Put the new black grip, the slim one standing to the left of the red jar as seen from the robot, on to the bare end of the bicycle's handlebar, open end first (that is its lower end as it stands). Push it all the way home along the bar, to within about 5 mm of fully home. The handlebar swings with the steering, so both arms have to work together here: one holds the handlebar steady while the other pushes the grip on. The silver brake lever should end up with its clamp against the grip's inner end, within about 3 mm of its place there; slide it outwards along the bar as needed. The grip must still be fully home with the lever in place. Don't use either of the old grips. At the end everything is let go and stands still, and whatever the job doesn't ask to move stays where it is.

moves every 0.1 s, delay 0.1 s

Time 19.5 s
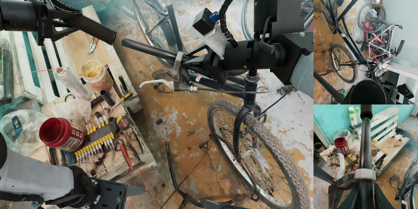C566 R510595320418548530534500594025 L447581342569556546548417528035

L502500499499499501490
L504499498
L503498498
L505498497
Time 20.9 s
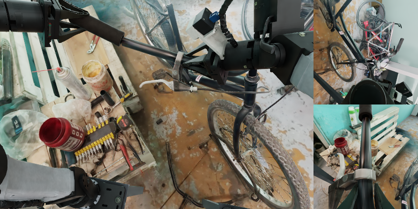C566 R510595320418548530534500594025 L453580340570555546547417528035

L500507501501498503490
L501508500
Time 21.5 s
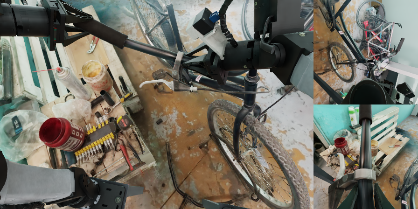C566 R510595320418548530534500594025 L454582340570554546546416529035

L506505499497500490490
L506505500497500488490
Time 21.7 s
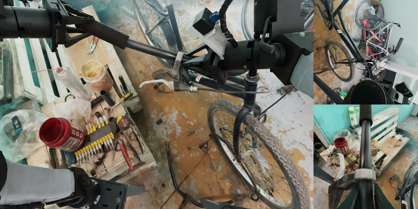C566 R510595320418548530534500594025 L456583339573552545542415530035

L505505501497500487490
L504503501498500490490
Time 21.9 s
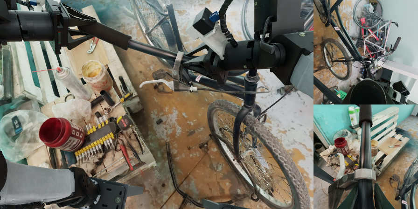C566 R510595320418548530534500594025 L457584339575549544538413531035

L504503502497500490490
L504504502497500489490
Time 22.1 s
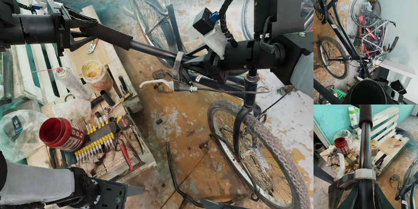C566 R510595320418548530534500594025 L457585339577547544536412532035

L505504502497500489490
L506506501496500489490
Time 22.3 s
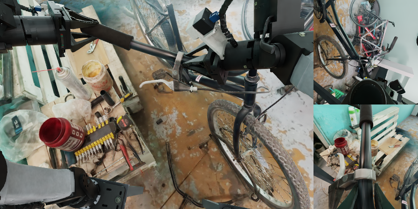C566 R510595320418548530534500594025 L458586339578545543532411534035

L505506501497500490490
L505507501497500491490
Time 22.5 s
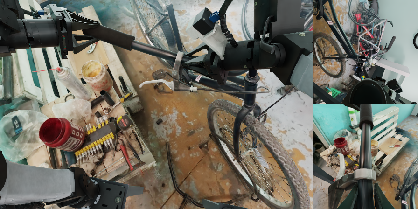C566 R510595320418548530534500594025 L458587339580542543528411535035

L504505501497500493490
L505505501498499496490
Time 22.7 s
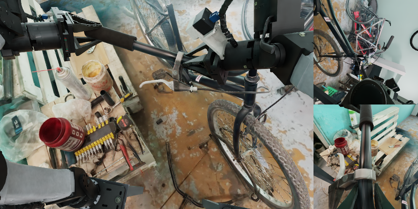C566 R510595320418548530534500594025 L459588338581540542525410536035

L506505500
L506504499
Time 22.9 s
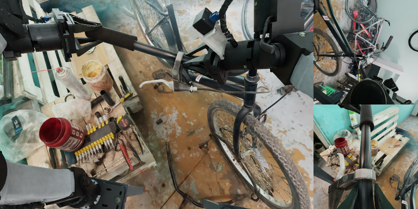C566 R510595320418548530534500594025 L459588338582539542523410538035

L508501499
L508500499
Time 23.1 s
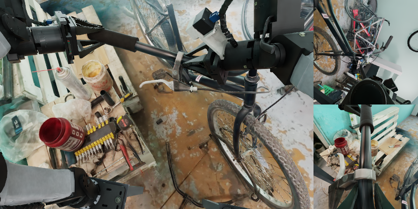C566 R510595320418548530534500594025 L461589338583538542522410538035

L507500499
L506500499
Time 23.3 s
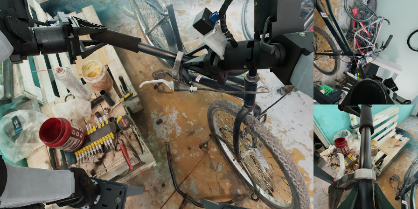C566 R510595320418548530534500594025 L462589338583538542522410538035

L506501499
L505502499
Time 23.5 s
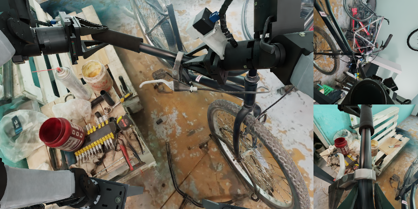C566 R510595320418548530534500594025 L463589337583537541521410538035

L506502499500498503490
L506502500500498503490
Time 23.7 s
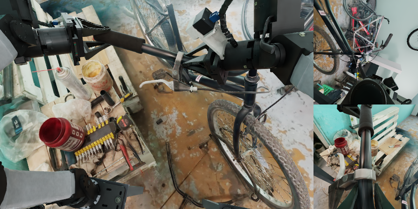C566 R510595320418548530534500594025 L465589336583537541521410538035

L505502500500498503490
L505503500500498502490
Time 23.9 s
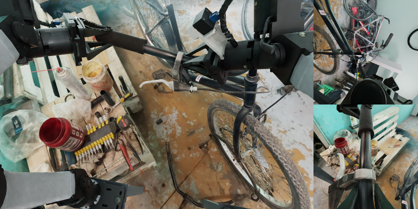C566 R510595320418548530534500594025 L466589336583538541522410538035

L505503500500498502490
L505502500501498502490
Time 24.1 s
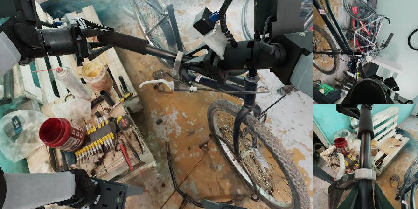C566 R510595320418548530534500594025 L467589335583538541522410538035

L506502500501497502490
L506502501501497502490
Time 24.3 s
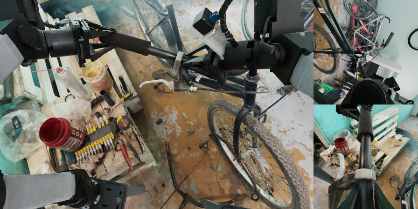C566 R510595320418548530534500594025 L468589335583537541522410538035

L505502501501497502490
L505502501501498502490
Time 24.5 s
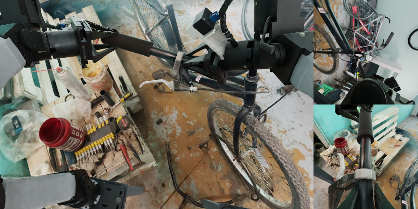C566 R510595320418548530534500594025 L469590334583537541522410538035

L505502501501497502490
L504502501501497503490
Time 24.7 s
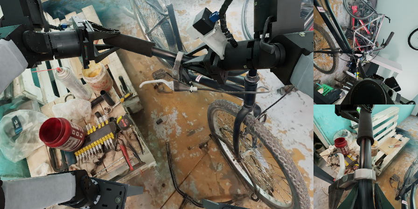C566 R510595320418548530534500594025 L471590334583537541522410538035

L505501501501497503490
L505502501501498502490
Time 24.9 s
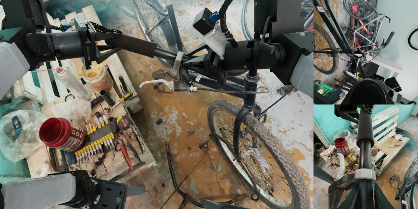C566 R510595320418548530534500594025 L472590334583538541522410538035

L505502501501498502490
L505502501501498502490
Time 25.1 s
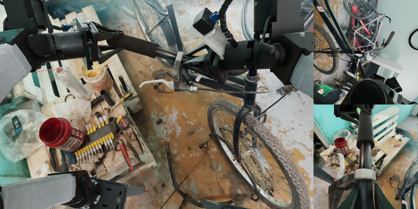C566 R510595320418548530534500594025 L473590333583538541522410538035

L506502501501497502490
L505502501501497502490
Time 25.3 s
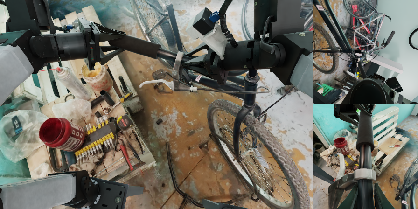C566 R510595320418548530534500594025 L474590333583538540522410538035

L505502501501497502490
L505502501501497502490
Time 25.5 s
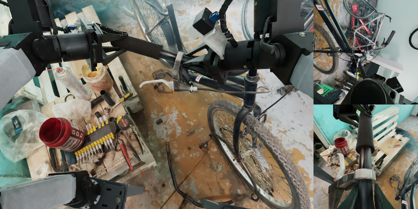C566 R510595320418548530534500594025 L475590332583538541522410538035

L505502501501497502490
L505502501501497502490
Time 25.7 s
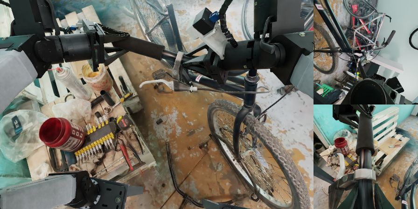C566 R510595320418548530534500594025 L477590332583538541522410538035

L505502501500497502490
L505502501501497502490
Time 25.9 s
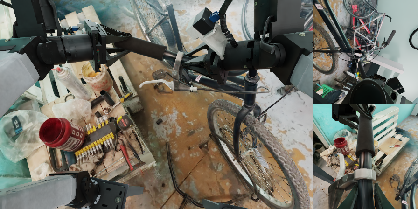C566 R510595320418548530534500594025 L478591332583538541522410538036

L505502501501497502490
L505502501501497501490
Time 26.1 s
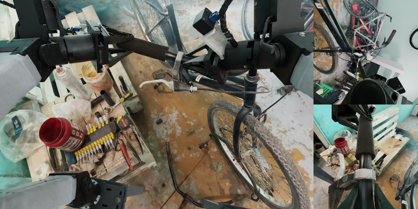C566 R510595320418548530534500594025 L479591331583538541523410538036

L505502501
L506502500
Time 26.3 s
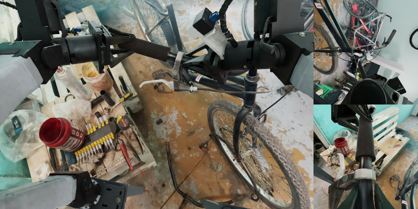C566 R510595320418548530534500594025 L480591331583538541522410538036

L506502500501497502490
L505502500501497502490
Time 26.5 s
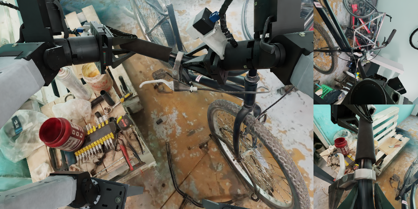C566 R510595320418548530534500594025 L481591330583538541522410538036

L505502500500497502490
L507502500
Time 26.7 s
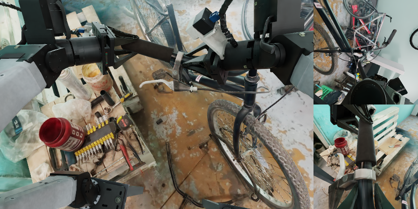C566 R510595320418548530534500594025 L482591330582539542523410538036

L508502499
L510503497
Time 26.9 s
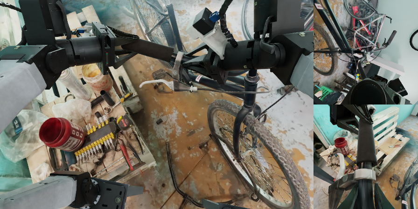C566 R510595320418548530534500594025 L482591330581539543523410538036

L513503495500501500490
L500500500500500500490
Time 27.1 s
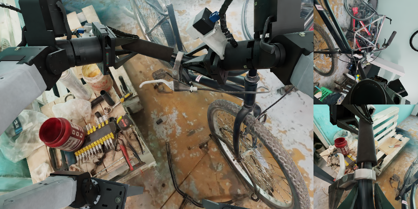C566 R510595320418548530534500594025 L482591330581539544523410538036

hold
hold
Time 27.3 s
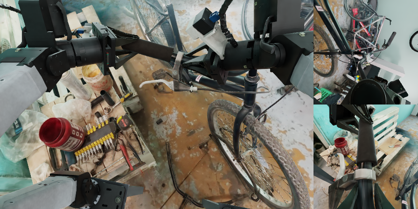C566 R510595320418548530534500594025 L482591330581539544523410538036

hold
R501502501500500500527 L503500499
R501504502500500500527 L505500498
R500507504503499499523 L506500498
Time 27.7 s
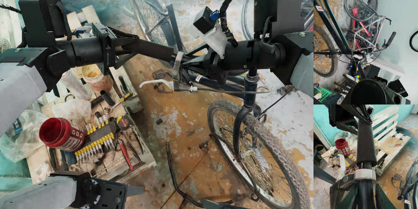C566 R510596318417548527538514592050 L482591330581539544523410538036

R499507511514495495500 L507501497
R497508512517494493500 L507501497
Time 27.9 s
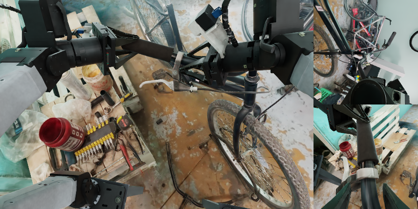C566 R509596318416547527540518590051 L482591330581539544523410538036

R495508513519493492500 L507501497
R492506513520493492500 L507501497
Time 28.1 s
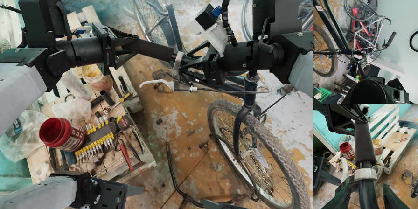C566 R509596319416547527540520589051 L482591330581539544523410538036

R489506513521492491500 L507501497
R487505514522492491500 L507501497
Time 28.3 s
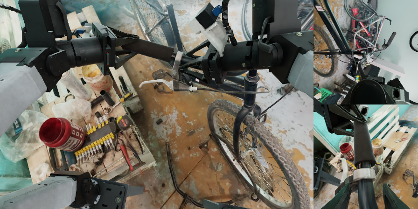C566 R509596319416547527541522589051 L482591330581539544523410538036

R487505514522492490500 L507501498
R489505513523492490500 L507501497
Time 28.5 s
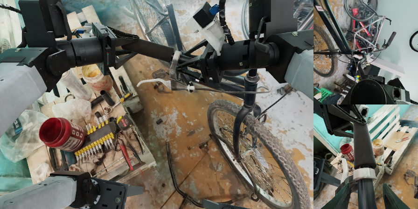C566 R507596320415546526540523589051 L482591330581539545523410538036

R491505512523492490500 L507501498
R494505512524492490500 L507501497
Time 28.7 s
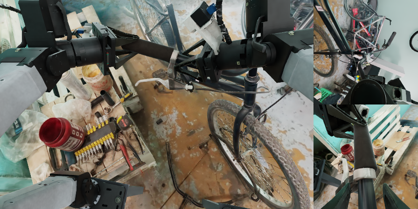C566 R507596320415546526540523589051 L482591330581539545523410538036

R494505512524492490500 L507501497
R497505510524492490500 L507501497
R499504509524492489500 L507501497
R500504508524492489500 L507501497
R502503506524492489500 L507501497
R504501505524492490500 L507501497
R506500503524492490500 L507501498
R506500503524492490500 L507501497
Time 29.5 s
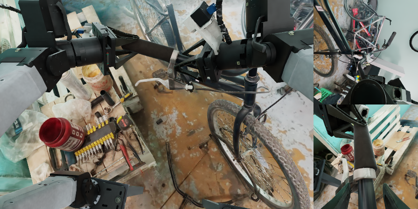C566 R507596320415546526540523589051 L482591330581539545523410538036

R506500503523492490500 L507501497
R504500502523492490500 L507501497
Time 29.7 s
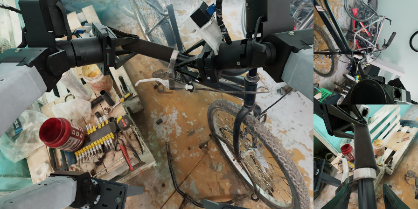C566 R507596320415546526540522589051 L482591330581539545523410538036

R504500502523492490500 L507501497
R504500502523492490500 L507501497
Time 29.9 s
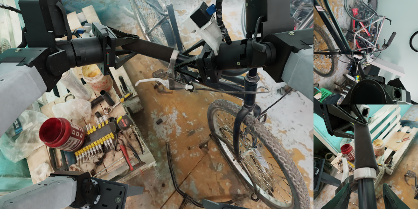C566 R507596320415546526539522589051 L482591330581539545523410538036

R504500503522492490500 L507501497
R504500503522493490500 L507501497
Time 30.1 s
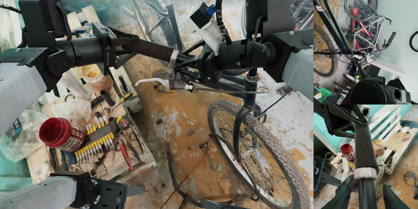C566 R507596320416547526539520590051 L482591330580539545523410538036

R503500504521493491500 L507501498
R503500504519493493500 L507501497
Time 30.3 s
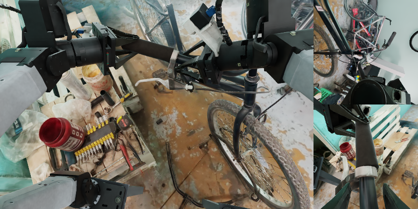C566 R507596319416548527539518590051 L482591330580539545523410538036

R502499505517493494500 L507501497
R500498505515494495500 L507501497
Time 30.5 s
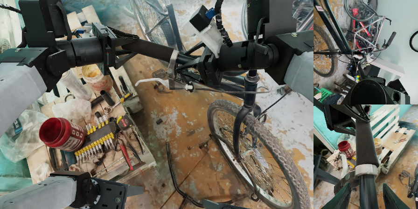C566 R508597319417549528539513591051 L482591330580539545523410538036

R499498504513494496500 L507501497
R499497504511495497500 L507501497
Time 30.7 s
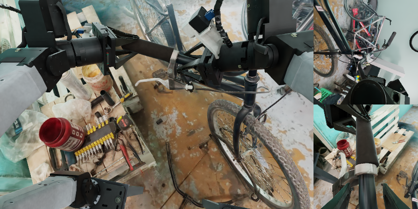C566 R508597320418549529538509592051 L482591330580539545523410538036

R500497503509496498500 L507501497
R500497502507497499500 L507501497
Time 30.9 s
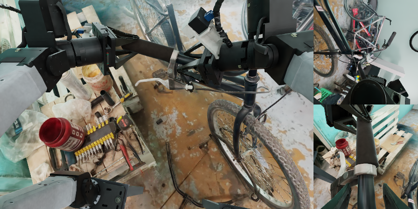C566 R508597320418549529536505593051 L482591330580539545523410538036

R499498502504498500500 L507501497
L507501498
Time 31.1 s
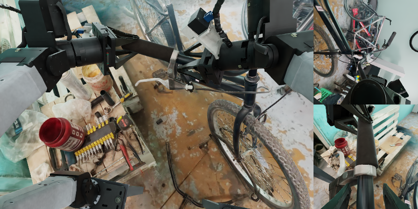C566 R508596320418549530535501594051 L482591330580539545523410538036

L507501497
L507501497
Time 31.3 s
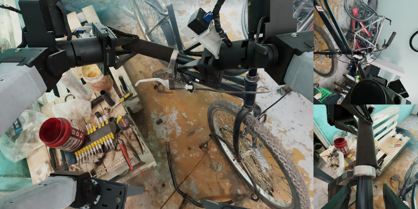C566 R508596321418549530534500594051 L482591330580539545523410538036

L507501497
R502496498 L507501497500500500521
R504491498 L507501497500500500521
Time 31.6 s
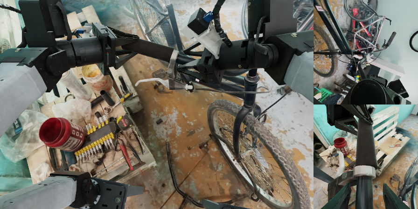C566 R508596321418549530534500594051 L482591330580539545523410538036

R509482496 L501497495500500500519
R513473494 L488493497
